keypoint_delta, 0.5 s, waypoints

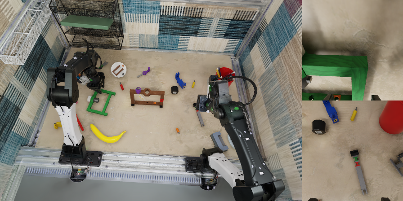R 261 721 409, 2 79 62, 100 1 -5, 62. L -269 902 584, 17 98 -7, 21 3 98, 38. Camera 946, 2 87 49, 100 -2 0

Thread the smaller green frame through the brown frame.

R500500500495500500504500499 L507525500505499510502502502
